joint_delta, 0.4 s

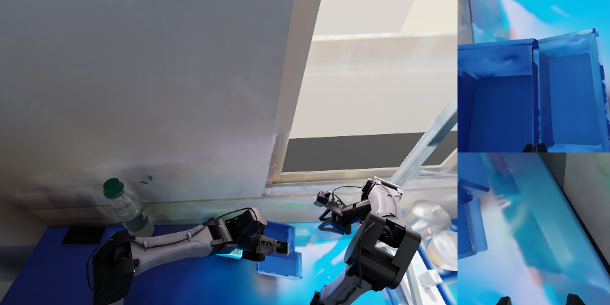R joints -36 98 76 -83 -34 -102, 261 -377 144, 15 59 -79, 89 -43 -15, 38. L joints -67 109 85 -24 9 40, 183 -171 147, 12 -65 -75, -92 22 -34, 3. Camera -109 -50 892, 70 0 -71, -3 -100 -2

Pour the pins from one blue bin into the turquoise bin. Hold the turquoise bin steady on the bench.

R500500500500500500501 L444533479536468477497
